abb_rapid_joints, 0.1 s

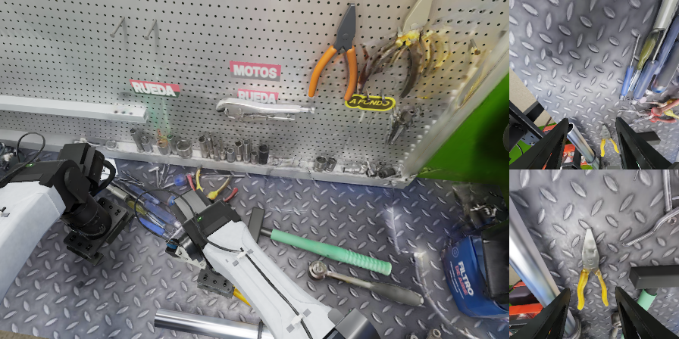R joints 46 121 99 -69 0 -35, 278 59 78, -1 -1 -100, 99 -15 -1, 62. L joints 12 98 78 -71 0 -59, 298 296 122, -2 0 -100, 95 -32 -2, 65. Camera 131 -21 724, 54 7 -84, 13 -99 0
T_ROB_R: MoveAbsJ [46.0,120.9,98.7,-68.8,-0.2,-35.5], vmax, fine, tool0;
T_ROB_R: g_MoveTo 61.9;
T_ROB_L: MoveAbsJ [12.4,98.0,78.4,-71.0,-0.1,-59.2], vmax, fine, tool0;
T_ROB_L: g_MoveTo 65.2;

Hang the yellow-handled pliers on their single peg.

T_ROB_R: MoveAbsJ [46.4,121.2,98.2,-68.3,-0.1,-34.5], vmax, fine, tool0;
T_ROB_R: g_MoveTo 62.4;
T_ROB_L: g_MoveTo 65.6;
